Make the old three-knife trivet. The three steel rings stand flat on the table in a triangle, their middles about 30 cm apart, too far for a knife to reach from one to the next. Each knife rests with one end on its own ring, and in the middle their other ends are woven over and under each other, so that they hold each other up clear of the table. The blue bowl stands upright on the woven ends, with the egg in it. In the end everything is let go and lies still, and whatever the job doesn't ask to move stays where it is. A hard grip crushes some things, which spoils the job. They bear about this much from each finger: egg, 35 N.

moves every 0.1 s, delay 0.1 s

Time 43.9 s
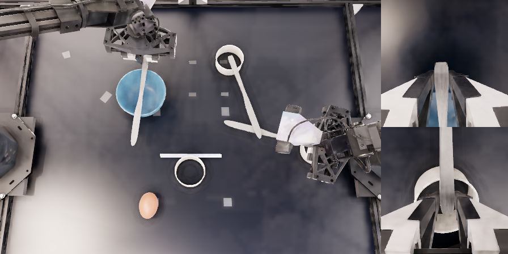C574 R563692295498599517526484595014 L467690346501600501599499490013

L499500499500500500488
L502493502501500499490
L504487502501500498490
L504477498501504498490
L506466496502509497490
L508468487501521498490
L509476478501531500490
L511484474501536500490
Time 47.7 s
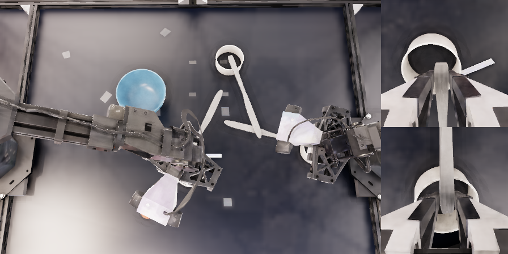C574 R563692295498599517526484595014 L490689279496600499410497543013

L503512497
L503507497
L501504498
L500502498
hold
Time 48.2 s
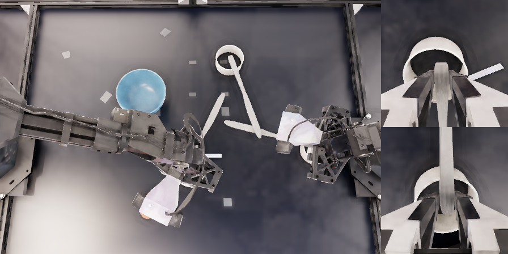C574 R563692295498599517526484595014 L491692279498600499410498543013

L500500498
hold
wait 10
L500504499
L500509500
L500507500500509500490
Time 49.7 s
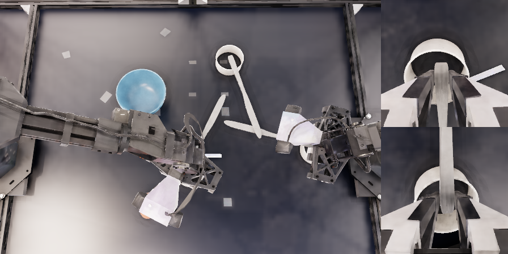C574 R563692295498599517526484595014 L491693278498600498410499544013

L500503500500517500490
L501501502501515499490
L503500504502508498490
L506500506504504497490
L507501508505502497490
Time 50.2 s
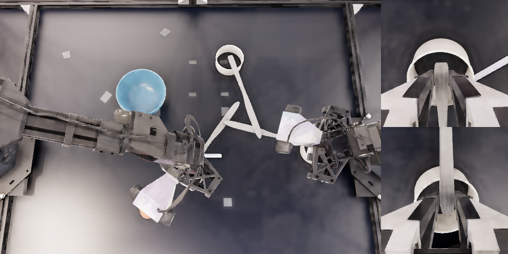C574 R563692295498599517526484595014 L492693279500600500419499559013

L508500509505501497490
L508500507505501497490
L509498506503501497490
L509498506502501498490
L508497505501503498490
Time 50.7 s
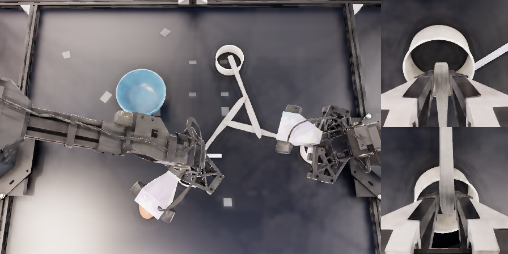C574 R563692295498599517526484595014 L494694282502600506421498561013

L506497505500505499490
L505496504500506499490
L504496505500505499490
L504497504500504499490
L505497504500503498490
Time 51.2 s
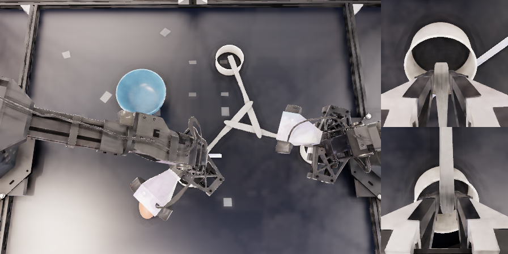C574 R563692295498599517526484595014 L495694282502600506427498568013

L505497505
L504497504500501499490
L503497504
L503497504
L504497505
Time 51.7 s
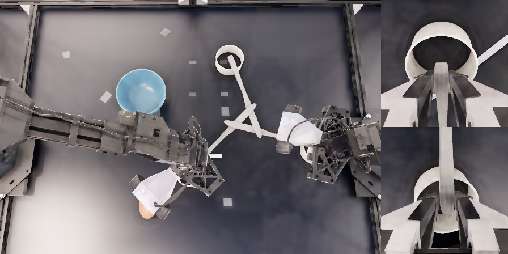C574 R563692295498599517526484595014 L495694282503600505429498570013

L503497504
L503497503
L501498501
hold
hold
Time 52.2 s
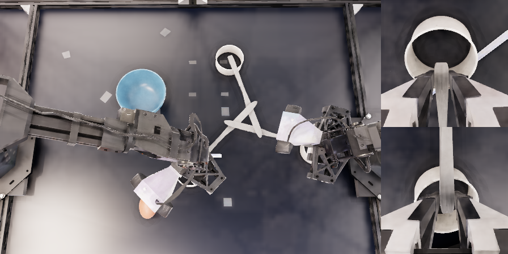C574 R563692295498599517526484595014 L496694283503600505428499570013

hold
hold
R500500500500500500514 L501499500500500499514
R500500500500500500513 L500500500500500499511
R500500500500500500510 L500500500500500500508
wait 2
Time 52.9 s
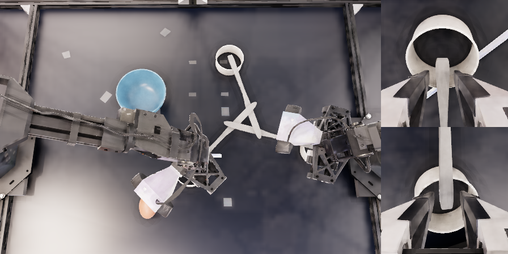C574 R563692295498599517526484595025 L496694283504600505428499570023

hold
R496494499500500502500 L502494500500500499500
R492488499500500504500 L504487499500500497500
R489478499500499504500 L501476500
R488471498500499503500 L497467501
R474470492500490500500 L477464518499499500500
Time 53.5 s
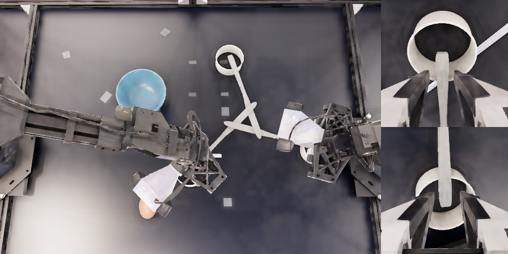C574 R561687295496598517527484595025 L496688283505600505428500570023

R459471486499481498500 L460464536498498501500
R448482481498474497500 L449478552497496502500
R444492478498472497500 L446493557496495502500
R440498477498471498500 L448502556495495501500
R436499475497471500500 L451504555495496499500
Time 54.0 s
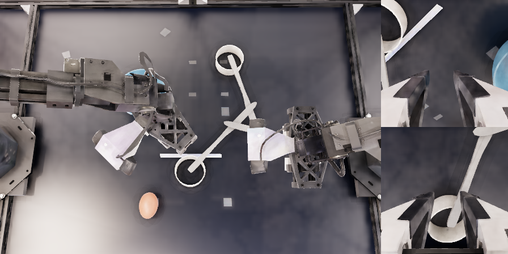C574 R544681289495599514493486599025 L479678302505600502427502568023

R434499475497470501500 L453505556495495499500
R434498475497471501500 L454506557495494499500
R434498475497471501500 L459506552495494499500
R434498474497471501500 L462506546495495499500
R434496475498471501500 L471506533495496500500
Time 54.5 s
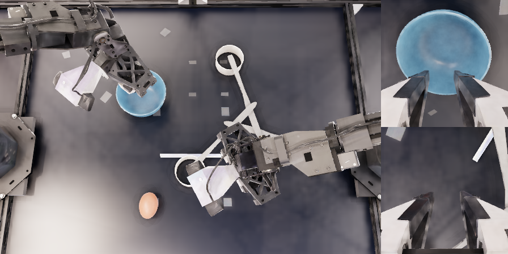C574 R513683279493600506444491582025 L459677329510599496423510563023

R434495474498471501500 L478506522496497500500
R435494474499471501500 L487506508497499501500
R434494472499470501500 L493506500497500501500
R436493473499471501500 L497506496
R438493472499471501500 L497506496
